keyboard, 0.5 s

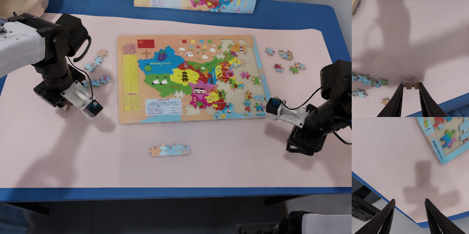R 385 629 241, 0 100 0, 53 0 85, 60. L -200 666 330, -3 100 -5, -58 -6 -82, 32. Camera 700, 11 90 41, 99 -12 0

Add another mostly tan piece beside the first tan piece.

R> x1 L> d59 f8 s41 q13 x6
